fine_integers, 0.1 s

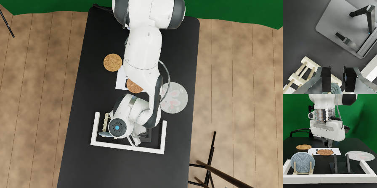R 556 -37 126, -6 11 -99, 85 53 1, 13. Camera 582 24 1242, -17 -1 -99, -5 100 0
55554,-3727,12645,-14718,-26532,-1042,1335

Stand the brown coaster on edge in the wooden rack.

50126,156,10842,-10807,-28729,-1890,1238
